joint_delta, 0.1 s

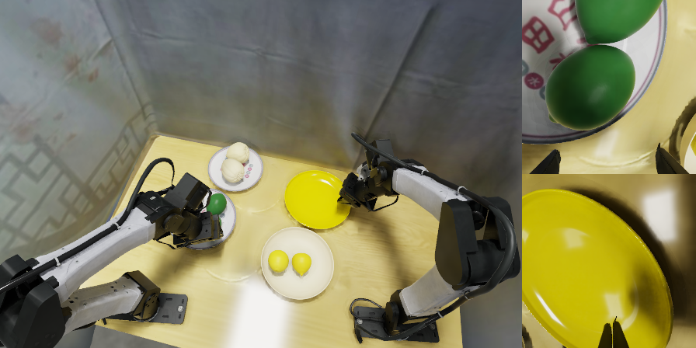R joints 10 95 57 -38 -20 36, 316 -193 54, 17 39 -90, -35 -83 -43, 0. L joints -32 63 38 -48 10 -43, 170 173 76, 16 -30 -94, 16 -93 32, 69. Camera -129 24 855, 54 2 -84, 6 -100 1

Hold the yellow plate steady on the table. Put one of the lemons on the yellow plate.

R492501524489461474500 L393523553501431480501
